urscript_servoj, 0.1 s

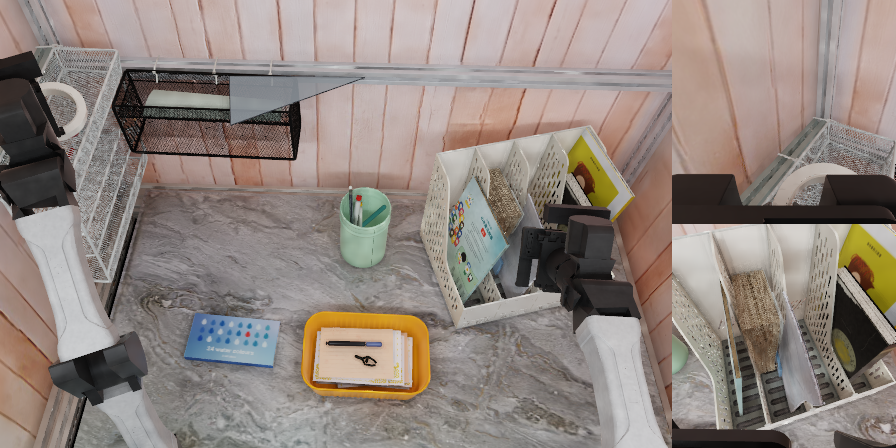R joints -1 72 72 -41 1 1, 342 -314 239, 76 -3 -65, -4 -100 0, 74. L joints 23 109 144 -45 -12 2, 446 534 476, 81 57 -16, 56 -82 -6, 16. Camera -192 26 1134, 57 2 -82, 4 -100 0
servoj([-0.0200, 1.2650, 1.2633, -0.7082, 0.0128, 0.0099]) # right
rq_move(0) # right
servoj([0.3993, 1.8968, 2.5103, -0.7809, -0.2062, 0.0306]) # left
rq_move(199) # left

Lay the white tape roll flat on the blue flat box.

servoj([0.3983, 1.9018, 2.5207, -0.7786, -0.2162, 0.0228]) # left
rq_move(255) # left
